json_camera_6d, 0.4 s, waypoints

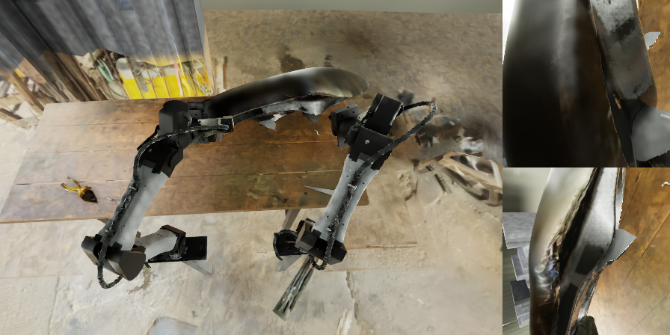R 233 -143 750, -22 -46 86, 26 82 50, 0. L -120 -159 793, 42 -54 74, 17 84 51, 80. Camera 989, 0 -46 -89
{"right": {"position": [0.233, -0.143, 0.750], "rotation": [0.939, -0.338, 0.060, 0.264, 0.823, 0.503], "gripper": 0.000}, "left": {"position": [-0.120, -0.159, 0.793], "rotation": [0.893, 0.086, -0.442, 0.173, 0.840, 0.514], "gripper": 0.080}}

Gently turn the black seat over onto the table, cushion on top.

{"right": {"position": [0.233, -0.143, 0.749], "rotation": [0.939, -0.339, 0.059, 0.265, 0.822, 0.503], "gripper": 0.000}, "left": {"position": [-0.113, -0.126, 0.786], "rotation": [0.772, 0.542, -0.332, -0.104, 0.623, 0.775], "gripper": 0.044}}
